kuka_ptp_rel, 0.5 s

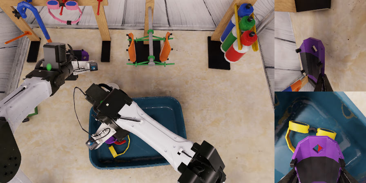R joints 53 134 120 -76 -10 -83, 252 75 73, -14 11 -98, 69 72 -2, 64. L joints -5 116 78 -10 -5 85, 524 273 68, 66 3 -75, -75 -2 -66, 5. Camera 154 -4 754, 34 1 -94, 2 -100 0

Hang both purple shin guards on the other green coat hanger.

R: PTP_REL {A1 -1.56, A2 -1.11, A3 1.35, A4 -1.38, A5 -1.77, A6 0.31}
R: GRIP(49.8)
L: PTP_REL {A1 -0.23, A2 -1.50, A3 0.62, A4 -0.97, A5 1.54, A6 -1.80}
L: GRIP(0.0)
